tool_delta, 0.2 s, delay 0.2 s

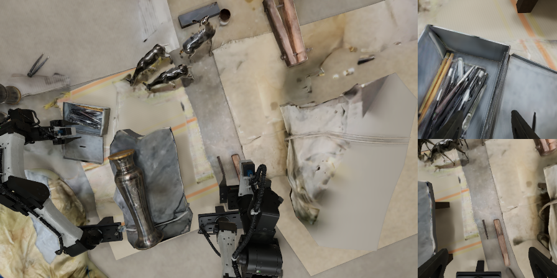R 122 636 -164, -4 88 47, 100 0 8, 94. L -545 997 -39, 66 75 5, 9 -1 -100, 55. Camera 849, 4 100 -8, 100 -4 0

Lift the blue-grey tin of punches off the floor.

L488497516501500499499
